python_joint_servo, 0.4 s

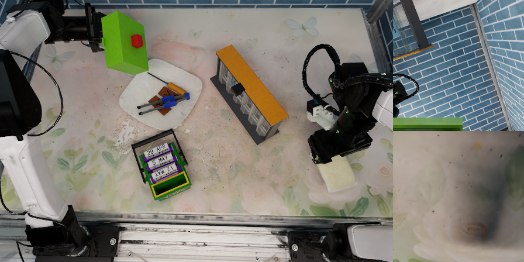R joints 3 87 57 -68 3 -18, 212 -304 85, -15 -6 -99, 36 -93 0, 64. L joints 8 133 111 -42 78 -97, 515 212 182, 22 -96 -20, 94 15 31, 3. Camera 14 -2 709, 38 3 -93, 3 -100 -3
right.servo_j([0.054, 1.516, 0.991, -1.194, 0.060, -0.312])
right.gripper.move(0.064)
left.servo_j([0.145, 2.326, 1.931, -0.732, 1.358, -1.691])
left.gripper.move(0.003)

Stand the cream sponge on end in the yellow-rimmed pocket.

right.servo_j([0.263, 1.176, 0.848, -1.129, -0.052, -0.058])
right.gripper.move(0.058)
left.servo_j([0.145, 2.326, 1.930, -0.728, 1.358, -1.691])
left.gripper.move(0.000)
